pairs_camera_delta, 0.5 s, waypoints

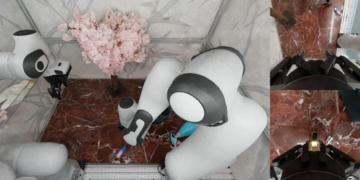R -38 270 852, 1 65 76, 100 3 -4, 33. L -385 10 707, -1 64 77, 2 77 -64, 85. Camera 872, -1 -65 -76

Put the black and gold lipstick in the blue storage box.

R: position x=+0 y=+12 z=+17 rotation rx=+0.0 ry=-0.1 rz=+0.2 grip=+1
